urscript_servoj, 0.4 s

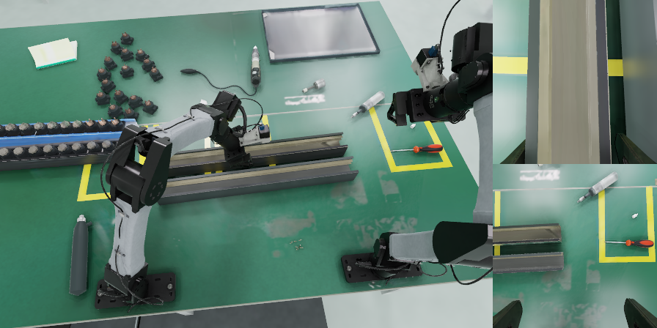R joints -13 77 98 -85 -6 -11, 270 -364 308, 45 0 -89, 0 -100 0, 91. L joints -33 126 93 -40 25 50, 362 -3 40, 0 -50 -87, -100 -4 3, 71. Camera -125 35 837, 50 -3 -87, -9 -100 -2
servoj([-0.2205, 1.3389, 1.7062, -1.4793, -0.1001, -0.1960]) # right
rq_move(2) # right
servoj([-0.5829, 2.1936, 1.6209, -0.6948, 0.4386, 0.8779]) # left
rq_move(58) # left

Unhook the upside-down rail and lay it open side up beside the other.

rq_move(1) # right
servoj([-0.5822, 2.1172, 1.7813, -0.8995, 0.4147, 0.8861]) # left
rq_move(56) # left
